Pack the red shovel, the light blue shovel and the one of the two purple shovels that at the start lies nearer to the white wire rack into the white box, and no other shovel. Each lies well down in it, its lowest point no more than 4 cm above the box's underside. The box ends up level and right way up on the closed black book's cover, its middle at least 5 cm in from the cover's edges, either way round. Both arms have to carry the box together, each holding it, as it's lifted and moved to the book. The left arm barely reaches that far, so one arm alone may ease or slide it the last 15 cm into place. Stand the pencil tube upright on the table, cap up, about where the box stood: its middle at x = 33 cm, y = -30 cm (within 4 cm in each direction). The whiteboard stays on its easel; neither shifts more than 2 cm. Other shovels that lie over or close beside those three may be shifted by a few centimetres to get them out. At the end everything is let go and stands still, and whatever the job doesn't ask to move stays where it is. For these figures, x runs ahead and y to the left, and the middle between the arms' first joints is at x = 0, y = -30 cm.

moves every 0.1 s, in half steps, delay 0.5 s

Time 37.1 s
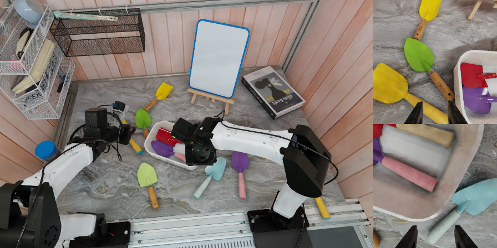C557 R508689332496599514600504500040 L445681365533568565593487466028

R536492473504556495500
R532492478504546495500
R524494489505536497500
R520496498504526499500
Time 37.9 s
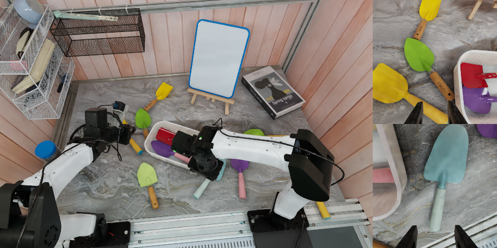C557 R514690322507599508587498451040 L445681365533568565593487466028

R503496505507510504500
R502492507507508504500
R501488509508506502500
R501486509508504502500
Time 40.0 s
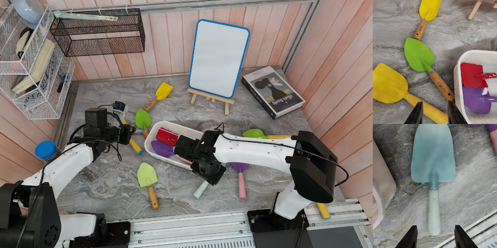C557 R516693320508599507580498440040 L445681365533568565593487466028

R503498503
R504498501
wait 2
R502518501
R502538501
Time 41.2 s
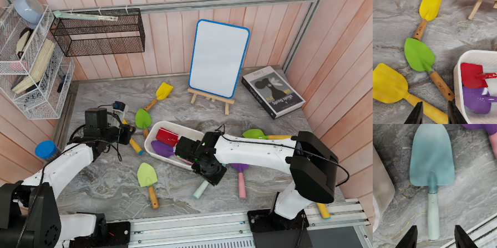C557 R517695320509599509580498440040 L445681365533568565593487466028

R489536507
R492534506
R497534503
R499534502
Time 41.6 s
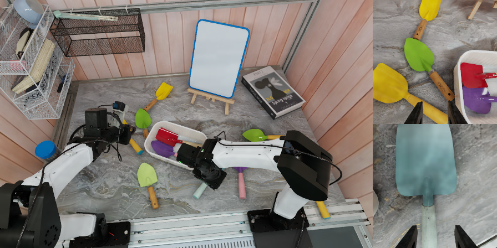C557 R518704320509599508580498440040 L445681365533568565593487466028

R499528502499498497460
R499522502499498497460
R499518502499498497482
R502518501499498497482
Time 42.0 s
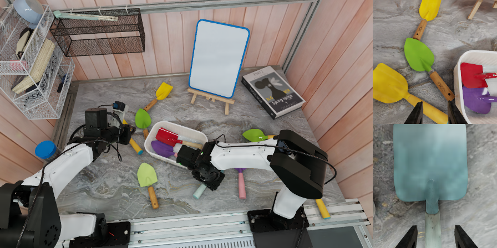C557 R517708320508599509580500440040 L445681365533568565593487466028

R502518501499498497482
R502490501
R502462501
R502428501
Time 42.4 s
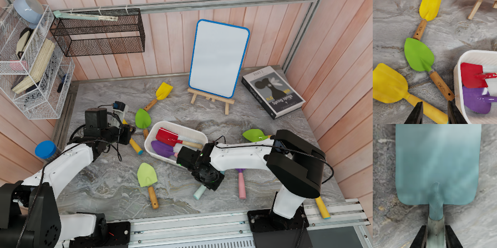C557 R517709320507599510580500440019 L445681365533568565593487466028

R497396503
R497382503
R507384498497498495490
R517402493495498490490
R520416489495498488490
R520446489495498490490
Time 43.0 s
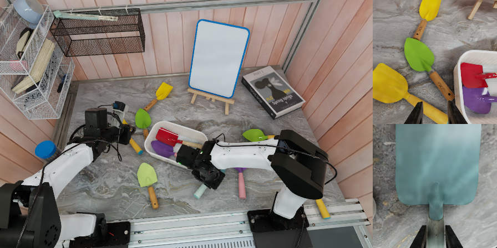C557 R516704320508599509580500440019 L445681365533568565593487466028

R518470491496498492490
R514488494495500494490
R507494498
R500494500
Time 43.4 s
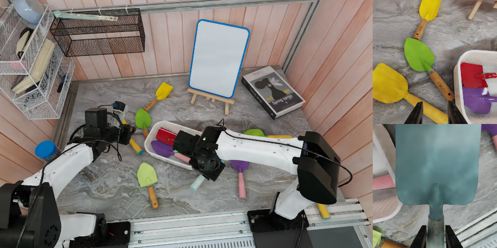C557 R514686322505599511580503440019 L445681365533568565593487466028

R497494501
R497494501
R497494501
R497494501
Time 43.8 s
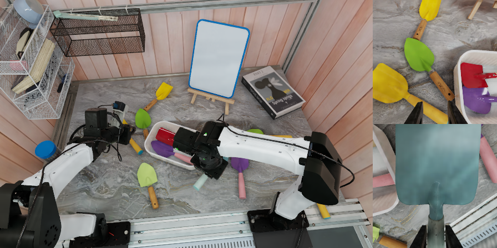C557 R516682321509599509580498440019 L445681365533568565593487466028

R497494501
R497494503
R497494503
R495494503
R496496501
R496496501
R496498501
R497498501
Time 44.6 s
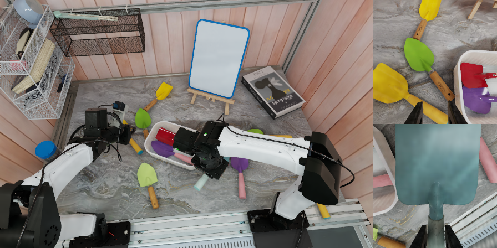C557 R517682320509599509580498440019 L445681365533568565593487466028

R497498501
R497498501
R496498501
R496498501
R496498501
R496498501
R497498501
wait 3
R495500503500492500490
R491500508500486500490
R484502518500472500490
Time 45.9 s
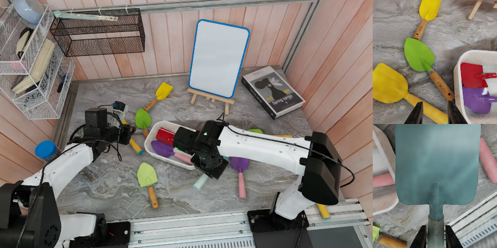C557 R516681321509599509580498440019 L445681365533568565593487466028

R479506527502462501490
R475510534501452498490
R472514537503446499490
R467514540503440499490
R467514540504438501490
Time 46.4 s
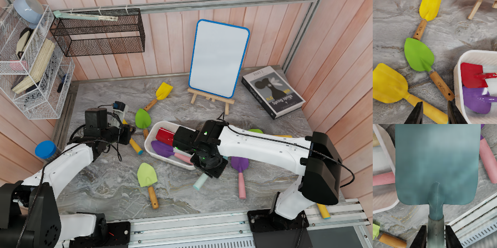C557 R516680321508599510582499443019 L445681365533568565593487466028

R467512540504438501490
R467514540504438501490
R465512539504438501490
R463514539504438501490
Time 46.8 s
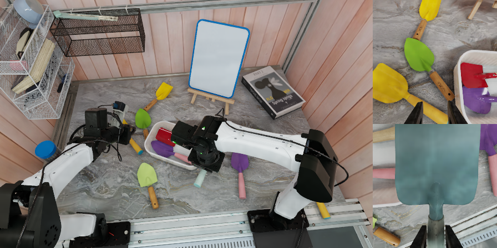C557 R513680325506599511592499461019 L445681365533568565593487466028

R463514537503438503490
R463514537503438503490
R462514536503436503490
R460512536503436505490
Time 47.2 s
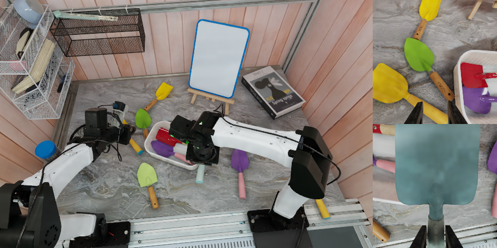C557 R510681330503599512599499488019 L445681365533568565593487466028

R460514536503436505490
R460514536503438505490
R459514538503438505490
R457514537503436505490
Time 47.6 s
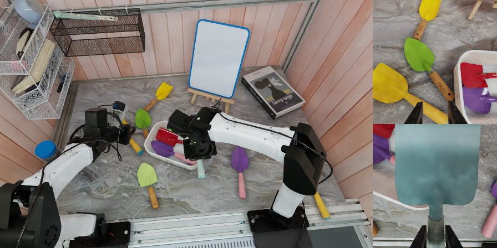C557 R507681334500599513599498516019 L445681365533568565593487466028

R459514538503436505490
R459514538503436505490
R457514537503436505490
R457516537501436504490
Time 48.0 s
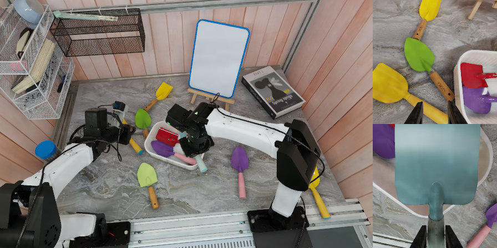C557 R504682339495599513590498544019 L445681365533568565593487466028

R457518537501436504490
R460520536501438504490
R464534529499442504490
R468546523499448504490
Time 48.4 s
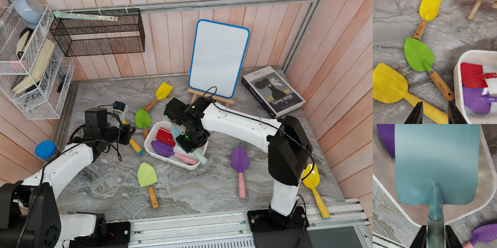C557 R501682344492599512574498567019 L445681365533568565593487466028

R474564515497462503490
R476576509498476506490
R479584506498486506490
R485592502498492506490
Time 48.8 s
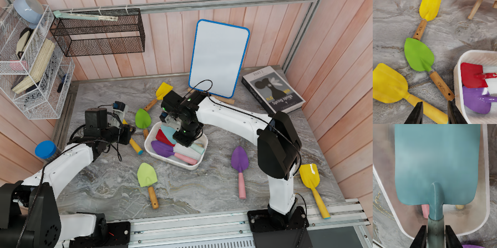C557 R496683350488599510552498585019 L445681365533568565593487466028

R484584503498496506490
R482574505500496506490
R484552505500498506518
R484536503498498506518
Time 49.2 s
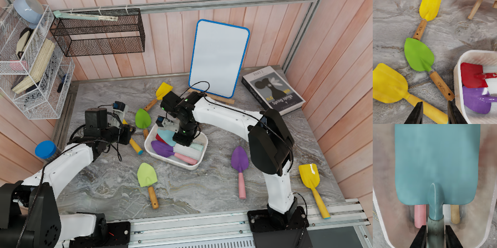C557 R495690352487599507537498593019 L445681365533568565593487466028

R487528502498498506516
R489526501
R492526500
R492528498
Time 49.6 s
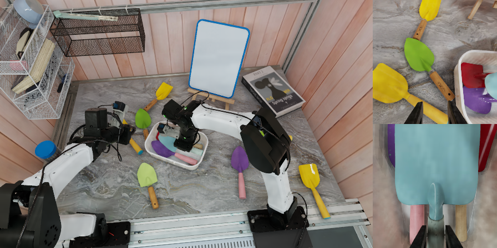C557 R494699352487599507536498593019 L445681365533568565593487466028

R492498498
R495468496
R499444496499510504500
R504430493501524509500
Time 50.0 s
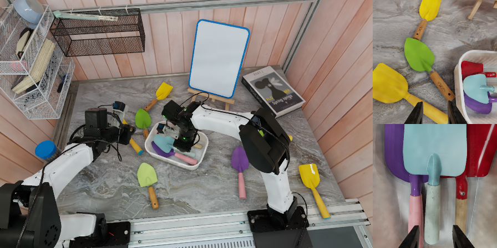C557 R494700353486599508536498593035 L445681365533568565593487466028

R514442488503536509500
R519452491507546513500
R521476492507552513500
R521494492507556511500
R514502496508556513500
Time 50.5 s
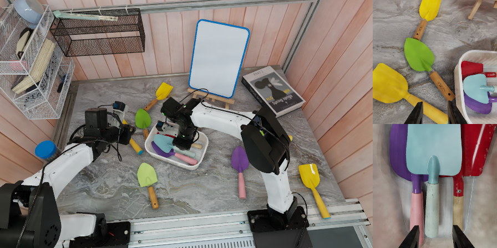C557 R493695353486599508537498593035 L445681365533568565593487466028

R509500499510556514500
R506496502514556517500
R505494504516558517500
R507494504516558517500
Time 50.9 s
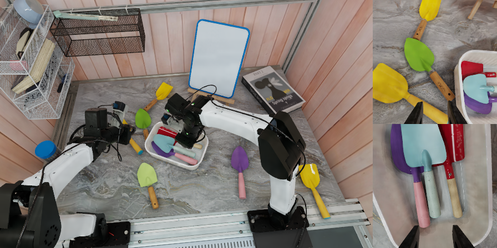C557 R498687351484598513555498583035 L445681365533568565593487466028

R507496504516558517500
R506496506516558517500
R509498505516558517500
R509496505516558517500
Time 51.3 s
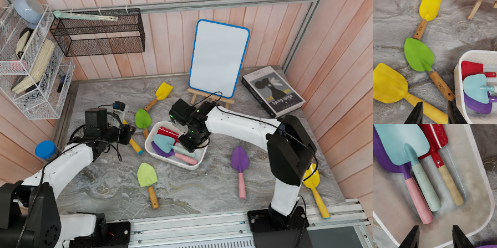C557 R501688349487597520575497566035 L445681365533568565593487466028

R511496505516558515500
R513496506516558515500
R515498505516558515500
R518498503516560515500
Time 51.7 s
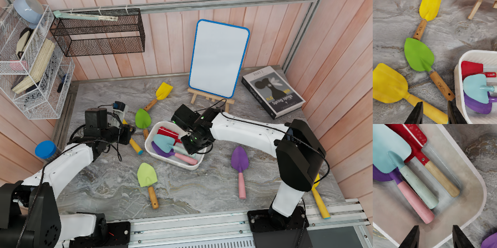C557 R504688348489595528589497545035 L445681365533568565593487466028

R518498503518560516500
R518496503518560516500 L518506502
R523498501517558514500 L536510505
R520498502515552513496 L550516507500502500500
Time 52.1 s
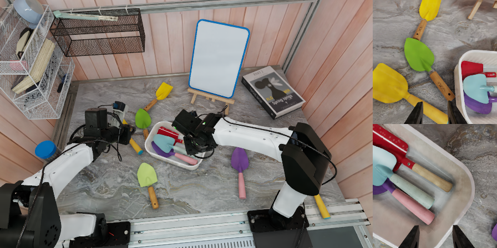C557 R507687347494593536598499520035 L445681365533568565593487466028

R521500500514544510500 L551516510
R519502500510534507500 L540514512
R517502499509528505500 L529508513503494499500
R515502500510522503500 L524504512504494499500
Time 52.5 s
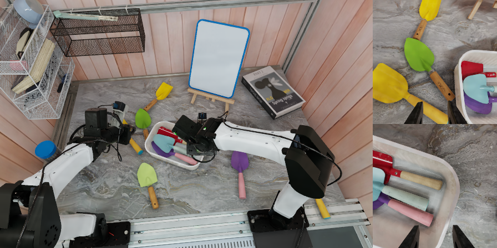C557 R510687346500591542600503494035 L446682365534568565593487466028

R513502500508518502500 L517502512504494499500
R510502501508514500500 L516502509
R510502501506512500500 L516504509
R508502500506510500500 L517504507502496501500
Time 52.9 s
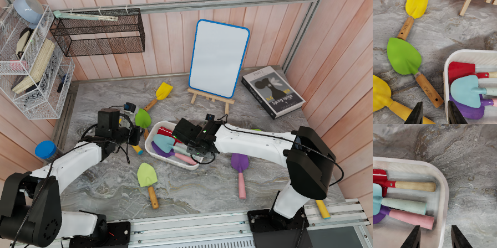C557 R512687346504589545596508475032 L454685365536569563592486463028

R508502500506510500500 L517504507
R506502502506508500500 L512502508
R506502502506506500500 L508498509
R504502501506504500500 L503494509
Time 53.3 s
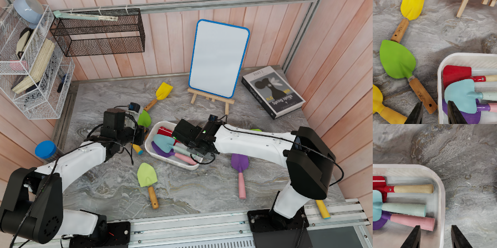C557 R512686346506589546594510468032 L458685366536568563592486463028

R504502501506502500500 L501494509
R504502501506502500500 L502494507
R504502501506502500500 L502494507
R504504501506502500500 L502494507
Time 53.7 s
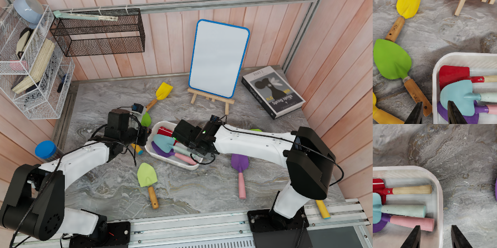C557 R513686346507588546593511464032 L460687365536569563592486463028

R504502501506502500500 L502494507
R504502501 L502494507
R504502501 L502494507
R504502501 L503496505
R506502502 L501496504
R504502501 L501496503
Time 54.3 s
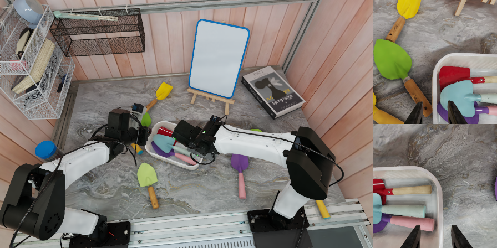C557 R513686346508588546593511464032 L460687366536569563592486463028

R503502503 L501496503
L501496503
L501496503
L501496503
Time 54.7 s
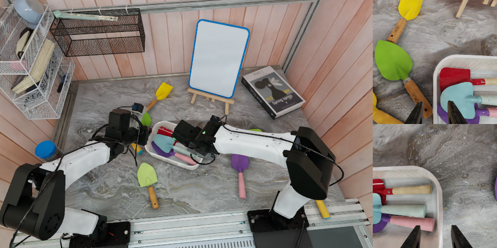C557 R513686346508588546593511464032 L460687366535568564592486464028

L501496503
L501496503
L501496503
hold
hold
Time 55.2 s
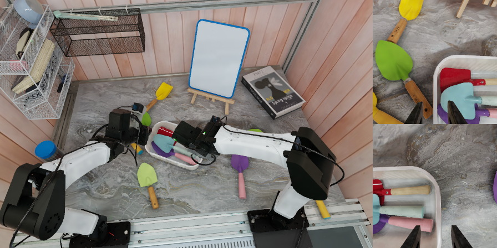C557 R514687346508588547593510464032 L460687366535568564593486465028

L501496503
L501496503
hold
hold
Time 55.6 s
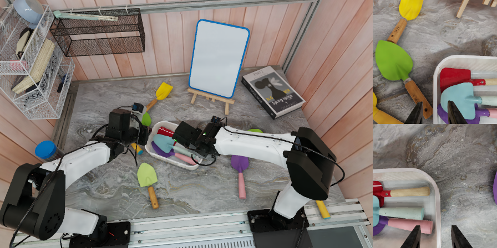C557 R514687346509587548592511463032 L460687366535568564593486465028

hold
hold
R503522499 L503518499
R503544497 L503536499
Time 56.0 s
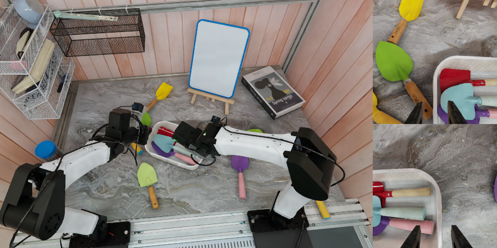C557 R514687347508587549592512463032 L460686367535568564593486465028

R503540499 L501534496
R496540501 L499542491
R490540505 L497542489
R492542504 L499538491
R495544503 L497538489
R494540505 L497532491
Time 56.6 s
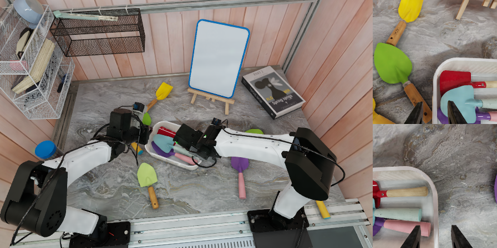C557 R515690346509587548592511463032 L461688368535568565592486464028

R494538505 L497530491
R497536503 L495532488
R497536501 L495530488
R499536502 L495530488
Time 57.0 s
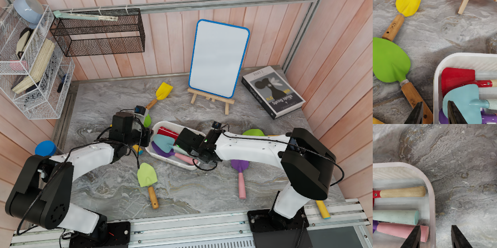C557 R515694346508587549592512464032 L461692368535568565592486464028

R499536502 L495530488
R499532502 L496528486
R499526502 L494524486
R500522500 L494520486
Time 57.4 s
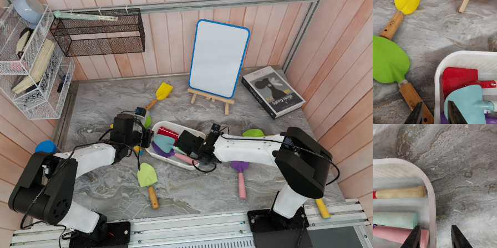C557 R515698346507587549592513464032 L461695368535567565592486464028

R500520500497500495468 L494518486496500501473
R503520499495500494468 L495520484496500501473
R503520499495500494487 L495520484495500503490
R509520499496502492494 L492520485495498503495
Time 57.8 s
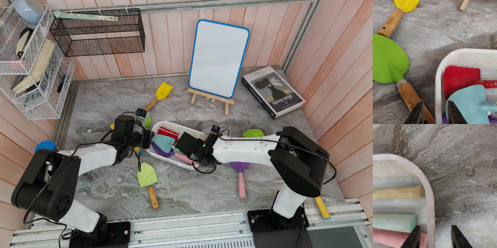C557 R514700346507587550592514464032 L461697368535567565592486464028

R509520499496502492494 L492520485495498503494
R509520499494502492494 L490520484495498503494
R509520499494502492494 L490520484
R509520499496502492494 L490520484
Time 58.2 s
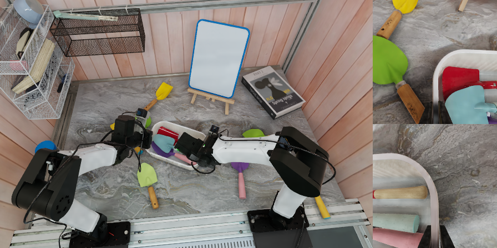C557 R513700346505586550592515465007 L462696368536566566592486463006

R509520499495502494494 L490520484495498503494
R509520499495502494494 L490520484495498503494
R511520499494502492494 L492520485495498503494
R509520499494502492494 L492520485493498502494
R509520499494502494494 L492520485493500502494
R509520499495502494494 L492520485491500501494
R509520499495502494494 L495520484491500503494
R509520499494502492494 L497520482491500503494
R509520499494502492494 L497520482491500503494
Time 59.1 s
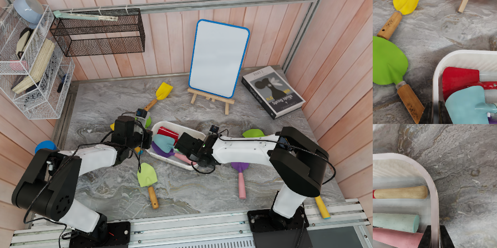C557 R513700346505586550592515465007 L462696368536565566592487463007

R509520499494502492494 L495520484491500503494
R509520499495502494494 L492520485491500503494
R509520499495502494494 L492520485491500503494
R511520499494502492494 L495520484491500503494
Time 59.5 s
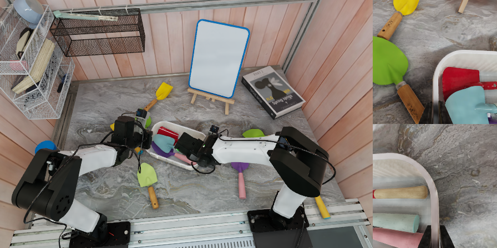C557 R513700346505586550592515465007 L462696368536565567592487463007

R509520499494502492494 L495520484491500503494
R509520499494502494494 L495520484491500503494
R509520499495502494494 L495520484491500503494
R509520499495502494494 L495520484491500503494
R509520499494502492494 L495520484491500503494
R509520499494502492494 L495520484491500503494
R509520499495502494494 L495520484491500503494
R509520499495502494494 L495520484491500503494
R511520499496502492494 L494518486491500501494
R511520499494502492494 L494518486491500501494
R504494499494502494494 L498494493491500501494
R501470498494502494494 L501470498491500501494
R498442499495502494494 L502442501493500502494
R501422504499502496494 L503418503
R512408510504504495494 L512394510
R518398516508504496494 L518380516507500498494
R545412518510504495494 L540392519511500497494
R567428521512502495494 L565408520514498496494
R587450523514500494494 L583430522516498495494
R592466527516500495494 L591446524516496495494
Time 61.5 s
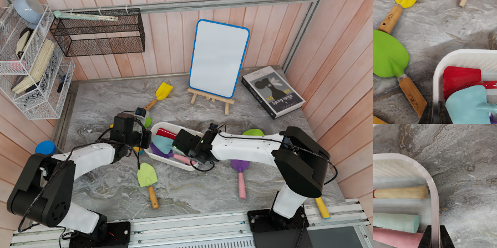C557 R513695344506589545593511465007 L461693366535571562592486465007

R581478529516500495494 L579456529518496495494
R582482534516500495494 L580460533518496495494
R581482536516500495494 L580460533518496495494
R577482534516500497494 L575458534518496497494
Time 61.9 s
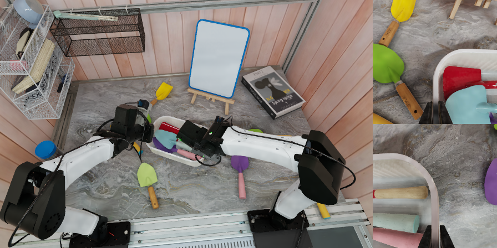C557 R519684344507589546593511465007 L467683366535571562592485464006

R580480533518500495494 L580458531520496496494
R582482534518498495494 L580460531520496496494
R576482532516500495494 L577462530520496496494
R580480533516498495494 L578460531520496496494
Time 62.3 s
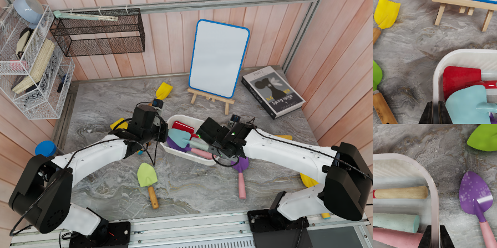C557 R532683344508588548593511465007 L480682366536569563592485464006

R581480536518498495494 L582458532520496496494
R575480534518498497494 L576458532520496498494
R578480533518498497494 L578460531520496498494
R579478535518498497494 L580460531520496496494
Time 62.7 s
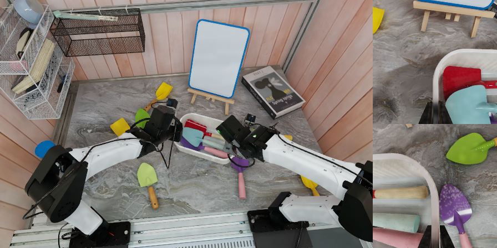C557 R545683345508586550593511466007 L493681367536567565592485464006

R573480535518498497494 L577460530520496496494
R575478534518498497494 L576460532520494496494
R579478537518496497494 L580458531522494496494
R572476537518496497494 L576456532521494498494
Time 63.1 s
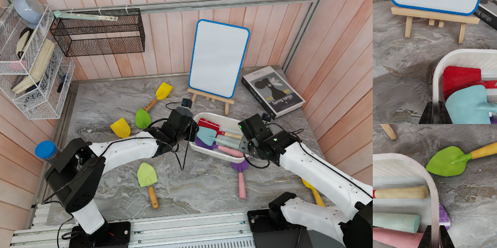C557 R558683346509585553594511467007 L506682368537564567592485464006

R574476538520496498494 L575456534522494496494
R577476541520496498494 L577456534522492496494
R571476541521494498494 L573454535524492497494
R573474550521494498494 L575454542524492497494
